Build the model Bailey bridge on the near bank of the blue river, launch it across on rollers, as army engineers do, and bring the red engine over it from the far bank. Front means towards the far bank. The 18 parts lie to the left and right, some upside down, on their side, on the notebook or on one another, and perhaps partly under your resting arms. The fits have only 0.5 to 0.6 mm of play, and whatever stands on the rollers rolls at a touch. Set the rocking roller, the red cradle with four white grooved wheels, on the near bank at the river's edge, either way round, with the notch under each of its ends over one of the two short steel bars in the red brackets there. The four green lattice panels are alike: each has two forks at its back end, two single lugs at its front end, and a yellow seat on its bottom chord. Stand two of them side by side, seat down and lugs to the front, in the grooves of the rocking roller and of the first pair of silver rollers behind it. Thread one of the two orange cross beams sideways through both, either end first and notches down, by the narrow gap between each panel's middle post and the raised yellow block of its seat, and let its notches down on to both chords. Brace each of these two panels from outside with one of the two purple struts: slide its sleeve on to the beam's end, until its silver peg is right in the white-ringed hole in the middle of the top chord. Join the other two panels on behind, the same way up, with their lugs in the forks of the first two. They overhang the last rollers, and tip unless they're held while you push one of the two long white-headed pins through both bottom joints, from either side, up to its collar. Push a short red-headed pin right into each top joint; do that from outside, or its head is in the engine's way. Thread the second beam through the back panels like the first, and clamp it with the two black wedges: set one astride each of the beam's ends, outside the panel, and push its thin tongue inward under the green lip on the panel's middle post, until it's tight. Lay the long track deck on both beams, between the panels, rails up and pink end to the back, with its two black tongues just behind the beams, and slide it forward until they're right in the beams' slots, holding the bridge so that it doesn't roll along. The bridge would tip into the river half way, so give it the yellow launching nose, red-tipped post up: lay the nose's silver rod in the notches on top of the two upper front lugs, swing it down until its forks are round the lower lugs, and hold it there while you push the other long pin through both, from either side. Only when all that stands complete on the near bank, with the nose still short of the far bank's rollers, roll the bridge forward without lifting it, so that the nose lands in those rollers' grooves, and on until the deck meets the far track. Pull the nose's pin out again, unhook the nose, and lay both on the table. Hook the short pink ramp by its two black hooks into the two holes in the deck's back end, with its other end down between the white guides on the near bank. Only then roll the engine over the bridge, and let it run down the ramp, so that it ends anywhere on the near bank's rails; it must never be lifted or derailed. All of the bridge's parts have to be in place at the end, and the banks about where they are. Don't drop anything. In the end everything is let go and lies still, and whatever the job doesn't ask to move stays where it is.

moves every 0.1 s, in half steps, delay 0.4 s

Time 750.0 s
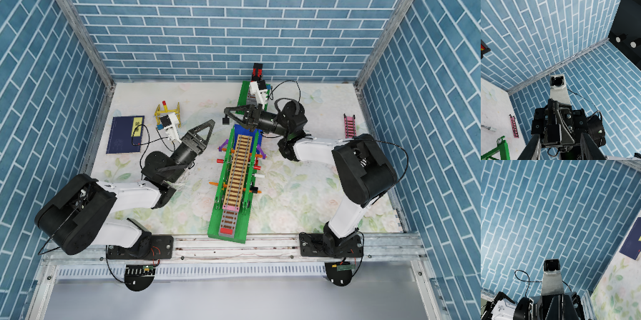C560 R493649376403485519494591541004 L485651366562470573513413453036

R513460497515502508497 L511500491
R511460498517502507497 L511500491500504500500
R511460498517502507497 L506498492
R511460498517502507497
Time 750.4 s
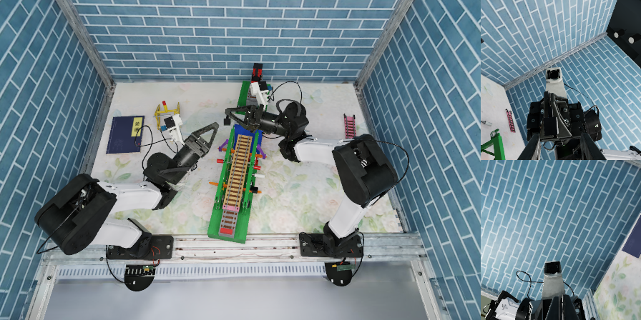C560 R494649375403485518493591540004 L488651363564470570511413452036

R510464499515502508497
R506472500512502505497
R501484502508500503497
R500490503
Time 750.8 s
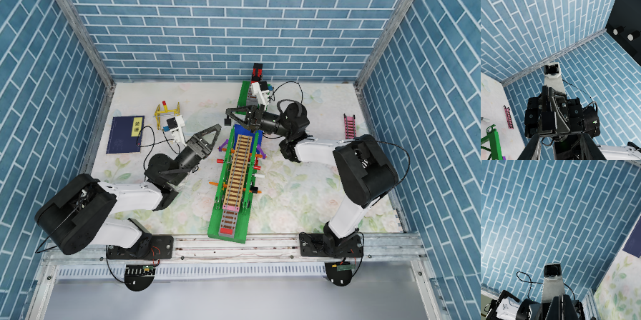C560 R495648375403484518492591541004 L490651362566470569511413452036

R500492503
R498496504
hold
hold
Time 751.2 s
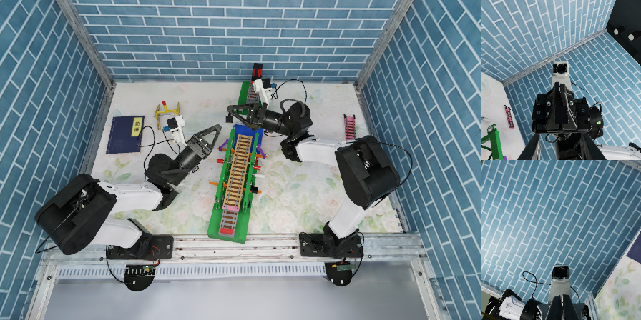C560 R496645374404480517490589545004 L490651362566471569511413453036

R498504501
R498506501
R500506503
R498506501
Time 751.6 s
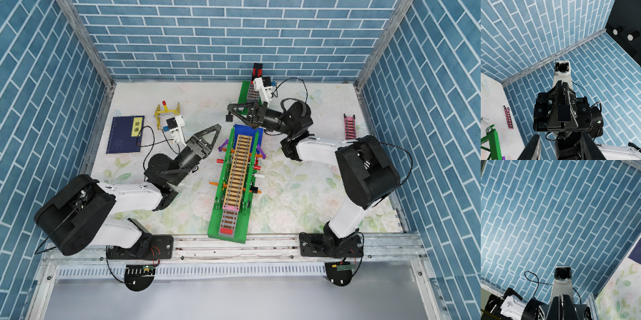C560 R496644374404479517489588547004 L489651362566470569510413452036

R498506501
R498506501
R498506501
R498506501 L505502506500498503500
R498506501 L511504509497498505500
R498504501 L519494515498498504500
R498504501 L523486523498496504500
R498504501 L521486524
R500506503 L520496525497496503500
R498504501 L514508522495496504500
R498504501 L514514522495496504500
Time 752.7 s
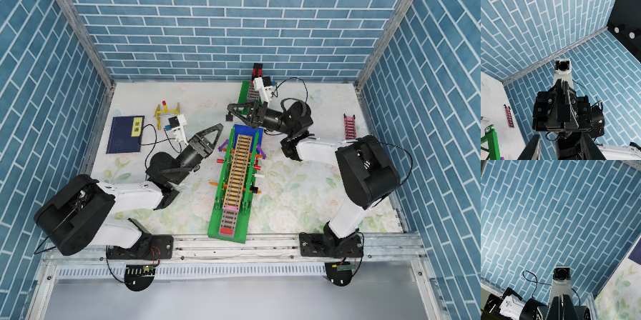C560 R496644374404479517489587547004 L491650362567471569511413452036

R498504501 L514508519
R498504501 L516506521
L513504518
L510504518
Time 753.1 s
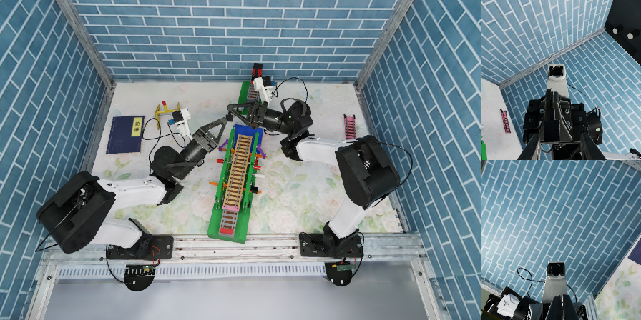C560 R496644374404479517489587547004 L494647365566470569512413451036

L506506513
L505508512
L504510510
L504510510
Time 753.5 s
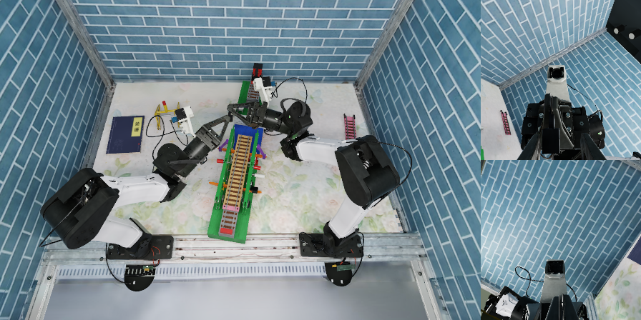C560 R496644375404480517490588547004 L496646366566470569512414451036

L504510510
L504510510
L504508507498500501464
L501504504500500500464
L498498501502500499485
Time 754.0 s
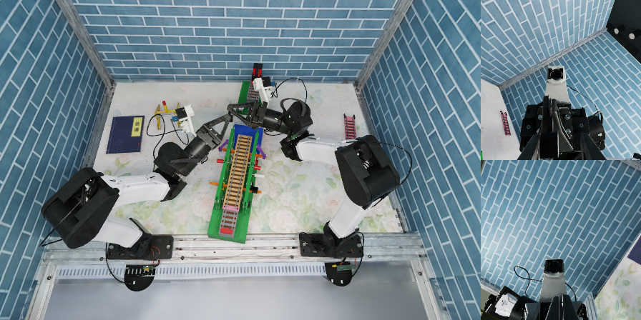C560 R496644375404480517490588547004 L496646367566471569512413451036

L500494500502500499487
L499494498502500499487
L499494498502500499487
L500496500
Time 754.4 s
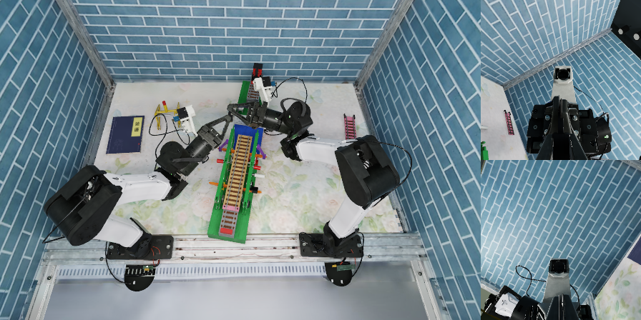C560 R496644375404480517490588547004 L497648368565473571514413453014

L500496500
L499494498
L499496498
L499496498
L500496500
L500496500
L500496500
L499496498
L500496500
L500496500
L500496500
L499496498
R501502502500500500520 L500496500
R501502502500500500520 L500496500
R500500500500500500515
L500508500
L500510500
L500510500
R503498495 L502510499
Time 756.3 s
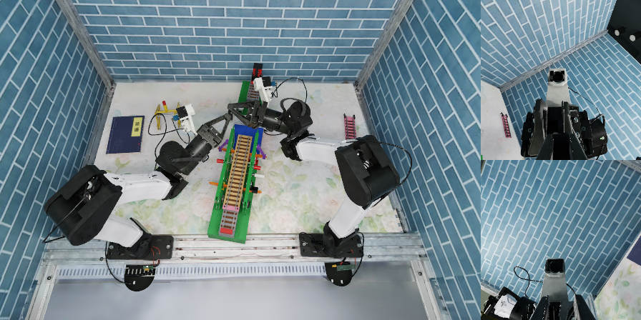C560 R496644375404480518490588547023 L496646368565470570512413452014

R506498492503498500500 L502510499
R519500489 L500510500
R532502485504496502500 L500510500
R531500484504496502500 L500510500
R532496482 L499504498
R530494482
R531492481504496502500
R530488479504496502500
R526484478505496503500
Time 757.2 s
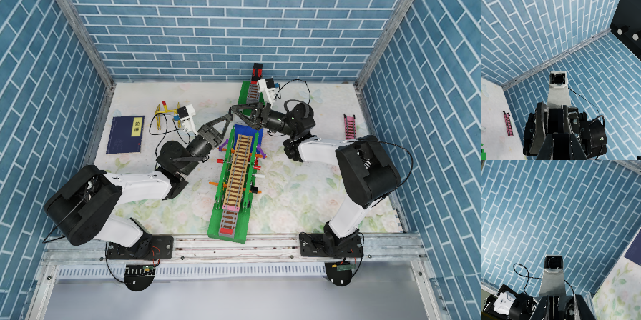C560 R499646375404480518491588546023 L497647368565472570514413453014

R524482476505496503500
R524480476505496503500
R524480479507496502500
R518478479508496503500
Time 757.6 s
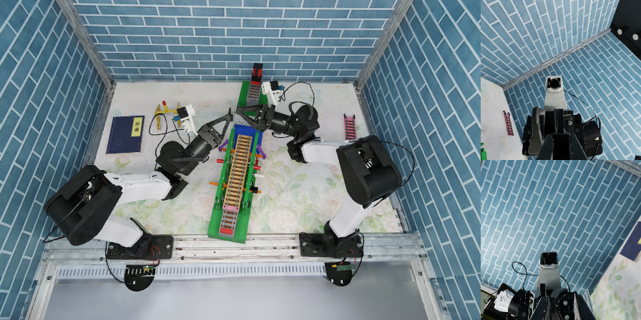C560 R503649376404482519492589545023 L497647368565472570514413453014

R511478479508496503500
R508480479507496505500
R507480481505496503500
R507482481505496503500
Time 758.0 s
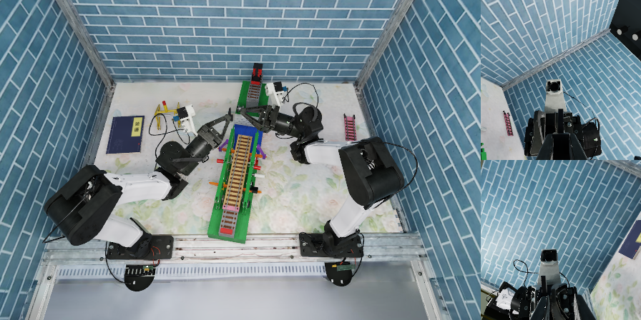C560 R505649375404482519492589544023 L497647368565472570513413453014

R507484481505496503500
R507484483505498503500
R505486490
R503492495
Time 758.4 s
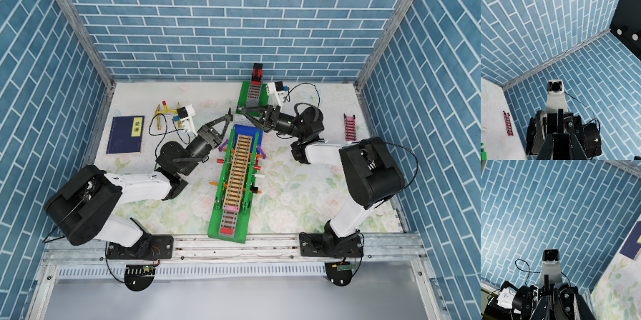C560 R506649375404481519491589545023 L497647368565472570513413453014

hold
hold
hold
hold
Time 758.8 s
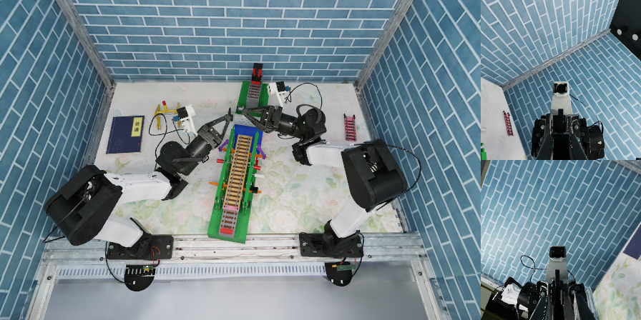C560 R506646373404479517489588547023 L497647368565472570513413453014

hold
R503504503499502496511 L500508503499500508490
R505506503498502491511 L501516504497498518490
R514502495502508485506 L500516503498498534490
R521500487506512479500 L500512500500498545490
R524502473513512473500 L496510498504498553490
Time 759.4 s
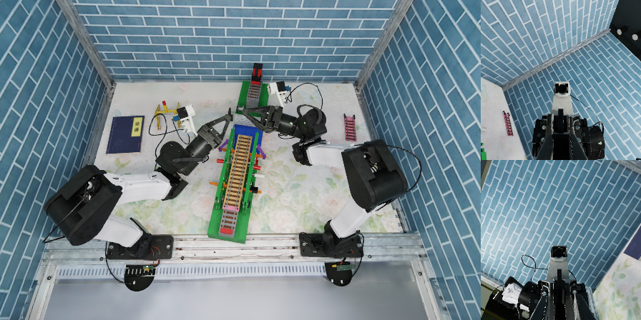C560 R507646373404479517489588547025 L497647368565472570513413453014

R526512469515514468500 L496510498506498559490
R524530466514512464500 L495522497504500563490
R519546464514512461500 L492528497501502565490
R515554463514510458500 L489532494501504565490
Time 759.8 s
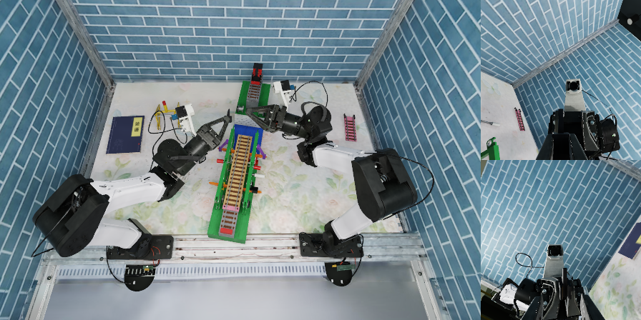C560 R510643371403483520495587550033 L495647367567479571525416452014

R515560460514508456500 L486532491501506565490
R514564458516506454500 L485536486503510564490
R514566456516504451500 L484536485501512562490
R515568453518500450500 L481534482501514562490
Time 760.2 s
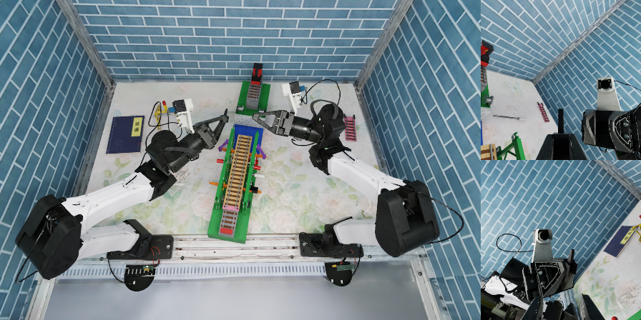C560 R514641363403493524509579560033 L493645366570493571546428448014

R513566448522496449500 L482532479502518560490
R512558447525492449500 L477530477502520560490
R511552448527488449500 L475532474502522560490
R509552450529484448500 L475534471502526557490
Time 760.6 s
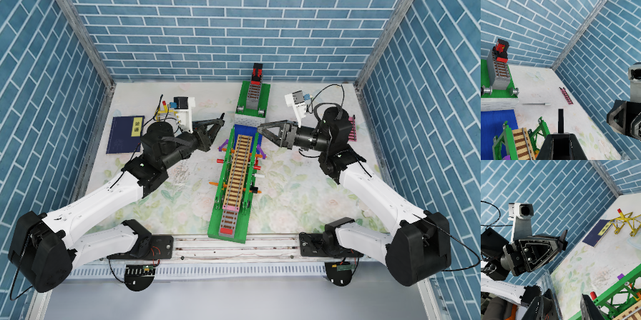C560 R518646356404509528526569567033 L490647364571511569562445444014

R509556450529482448500 L475534469501528555490
R510560451527480449500 L474534467501532552490
R510562451529478451500 L474532464499534551490
R509562455529476454500 L474536464498538549490
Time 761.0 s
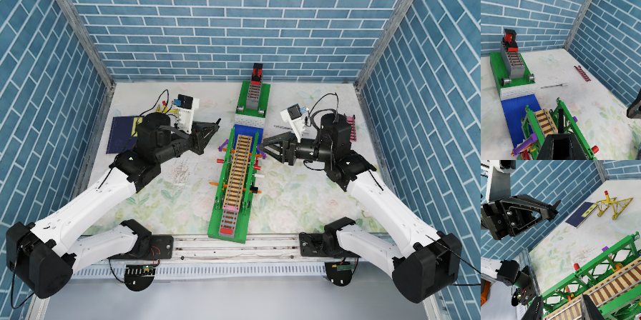C560 R520653348408527527538553575033 L487650361571529564570465438014

R507562459529474454500 L474540464497540548490
R504568465528472457500 L474546461494544545490
R501574470528472457500 L473548460493546541490
R497584476524472461500 L473546457493550538490
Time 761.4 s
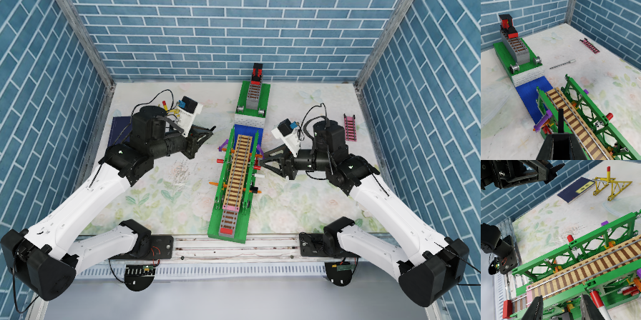C560 R521662340413544523540534585033 L482653358570545556568484429014

R496596480520472462500 L475546456492554533490
R498592486514476467500 L478546453492556528490
R496578490512480474500 L478546450491558524490
R496552493508484482500 L479550449492560518490
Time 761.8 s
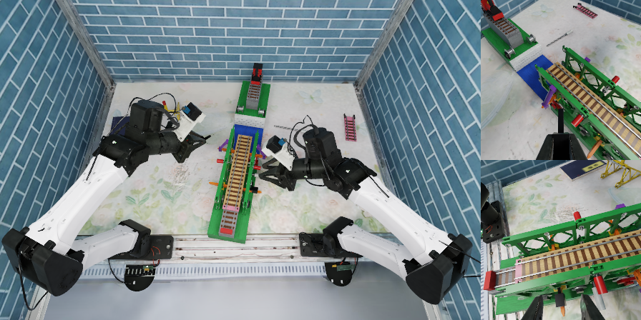C560 R520670334420557520533514593033 L478659354567560544556498418014

R495536494507488486500 L481550451492562512490
R493520495503490492500 L485558452491564505490
R493514495503492495500 L489562454493564498490
R496512495502494496500 L494572457493562492490
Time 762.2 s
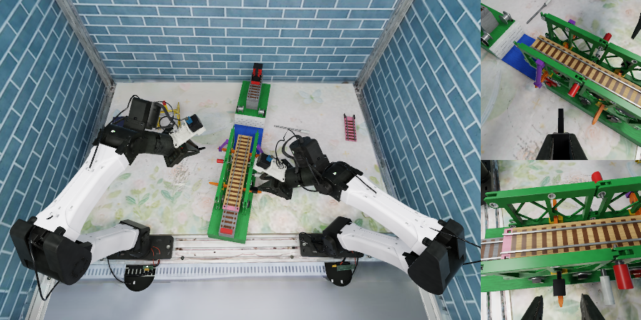C560 R520683332428568515524504597033 L473666350565571528536504407014

R496512495500494497500 L500576457494556487490
R496512493499494496500 L504556465494542487490
R496510493499494496500 L509542471492530485490
R496508493 L513534478494524484490
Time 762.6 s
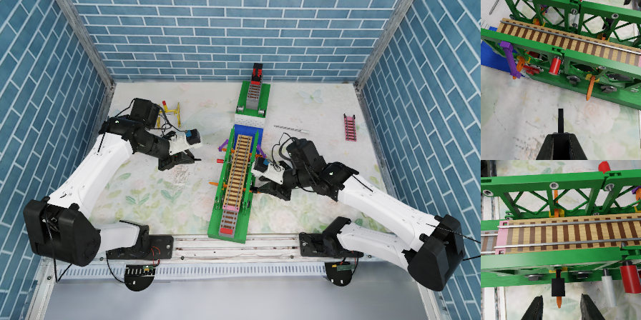C560 R520685332430570515522501598033 L469676347565575509509505400014

R497504497 L513536478490518485490
L516532478487514488490
L518522479487510488490
L520514480485506489490
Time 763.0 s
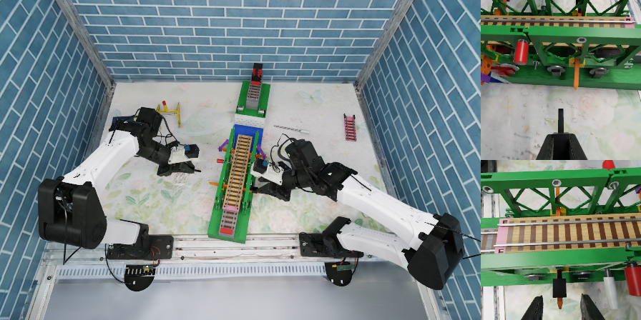C560 R520686331430570514520501598033 L468686344567574496488506401014

L523508477485504492490
L524504476483502493490
L526502475483502493490
L520502474481500493490
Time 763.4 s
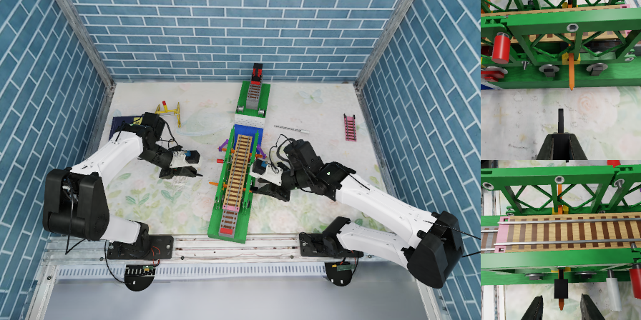C560 R519687331431571513519501598033 L469691343569572492482507402014

L519498473481498493490
L514498474479498494490
L513498475480498496490
L510496478482498495490
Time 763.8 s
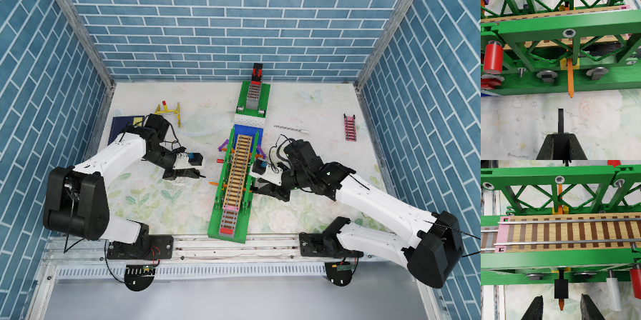C560 R519687331431571513519501598033 L471692343569572491479508403014

L507496478482498495490
L507496478482498495490
L507496478482498495490
L506496479483498496490
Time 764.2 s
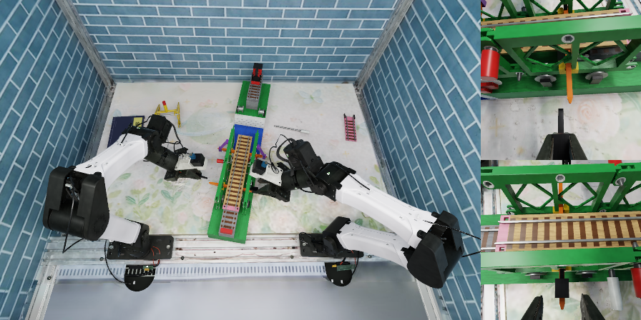C560 R519687331431571513519501598033 L473693342569572491479507402014

L503500482487500498490
L502500487490500498490
L500502494494500500490
L500504497
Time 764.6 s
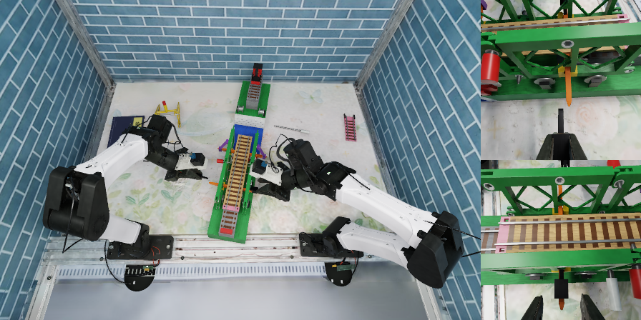C560 R519686331431571513519501598033 L473692341570570489480505402014

hold
hold
hold
hold
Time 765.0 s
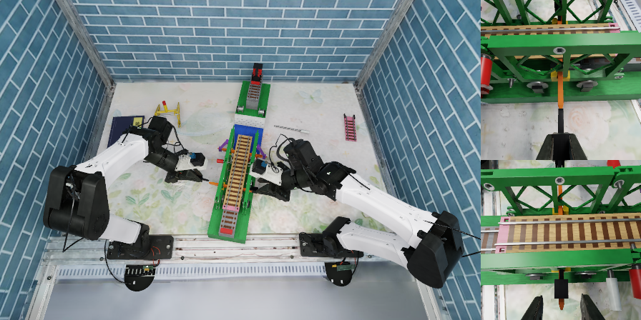C560 R519686331431571513519501598033 L474692339571569486480500402014

R491510505503502503500
R485518510505504506500
R485518510505504506500
R490528506
R493528504
R496530501498504501500
R497532500
R497530500497502500500
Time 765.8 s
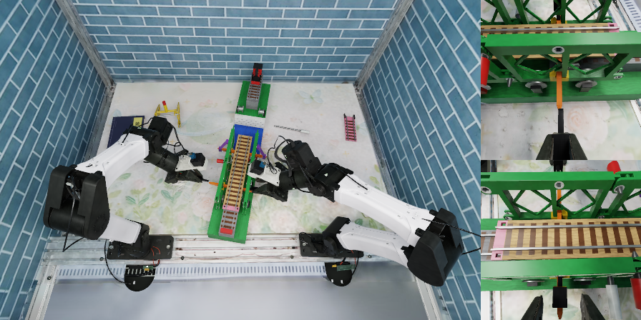C560 R517687332430570515519499598033 L474692339571569486480500402014

R499530498
R500528497496502498500
R502524496
R503518497
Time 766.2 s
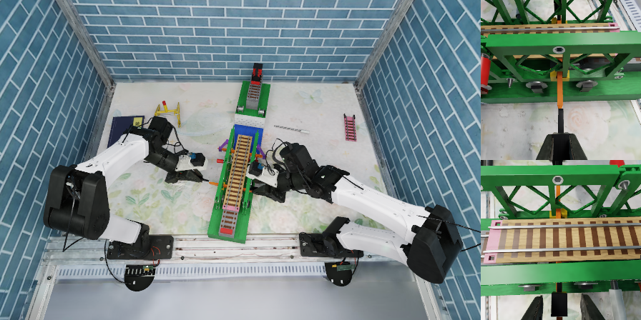C560 R516690332430569515520499598033 L474692339571569486480500402014

R503516497
R503516497
R503516497
R503516497
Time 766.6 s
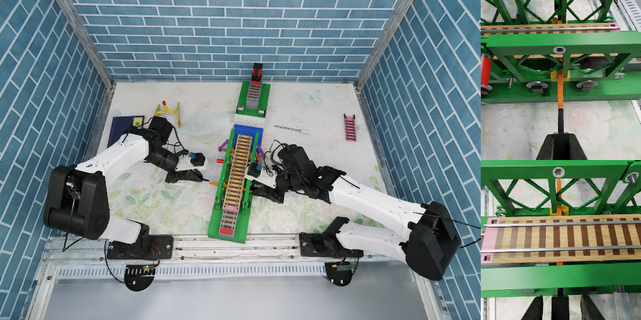C560 R516692332430570514520499598033 L474692339571569486480500402014

R503514497
R502508499
hold
hold
hold
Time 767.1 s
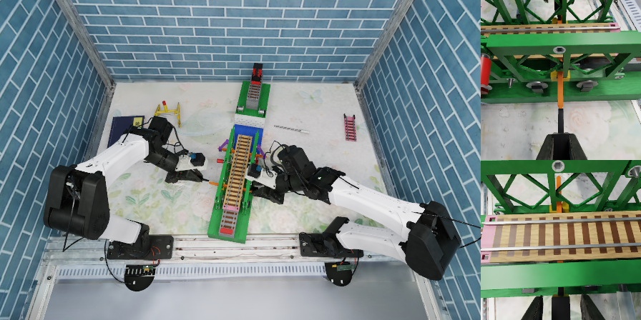C560 R516693332430570514520500598033 L474692339571569486480500402014

R502500499500500500466
R502502499500500500466
R502500499500500500487
R502500499500500500487
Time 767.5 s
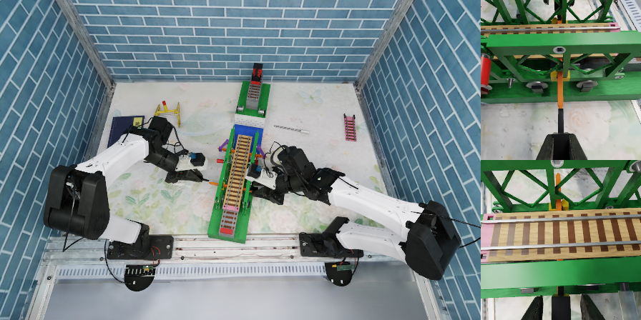C560 R516694332430570515521500598033 L474692339571569486480500402014

R502500499500500500487
hold
hold
hold
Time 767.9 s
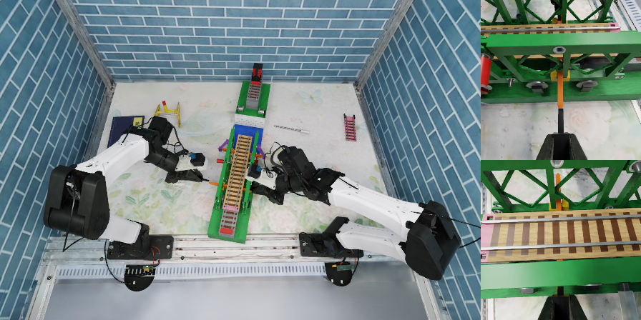C560 R516694332430570515521500598013 L474692339571569486480500402014

hold
L504500502
L505500503500500497490
L511502504
L514502504500498494490
L516502500500498494490
L516502500500498494490
L517498501500498494490
L515496502502498493490
L514496504500498494490
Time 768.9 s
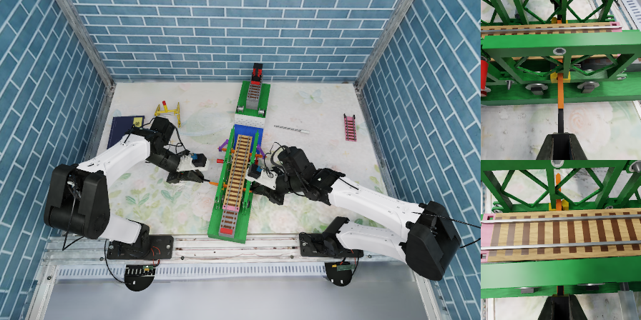C560 R516694332430570515521500598013 L475693339571569486480501402014

L513496502
L510496499
L507498499
L506496498
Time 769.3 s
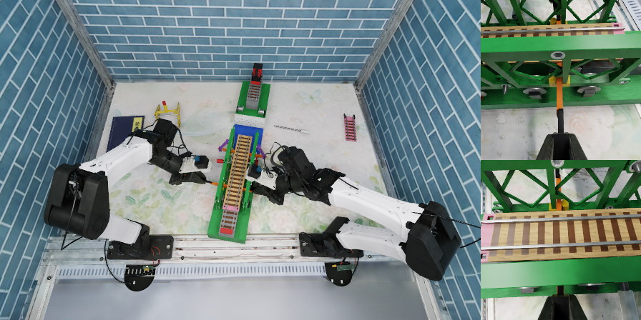C560 R516694332430570515521500598013 L477694339572568486480501402014

L504496499
L503496497
L502496499
L502496499
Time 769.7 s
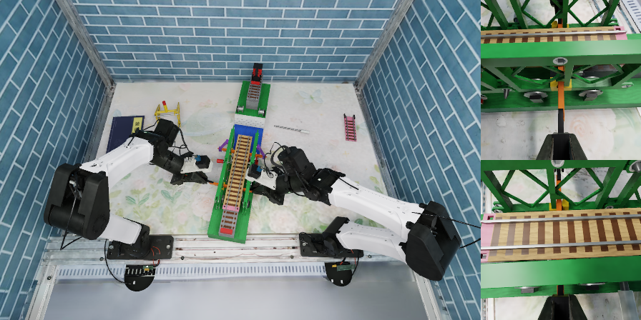C560 R516694332430570515521500598013 L478694339572568486480501402014

L502496499
hold
hold
hold
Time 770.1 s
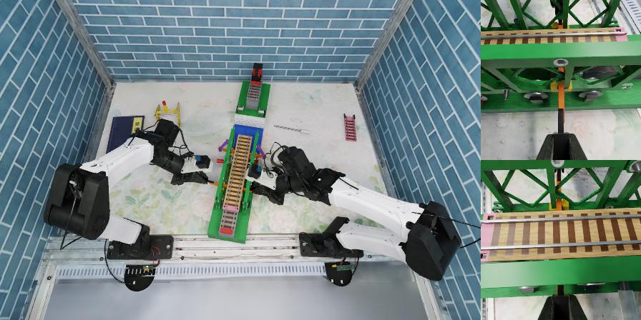C560 R516694331430570515521500598013 L478694339573567486480501402014

hold
hold
hold
L498496501
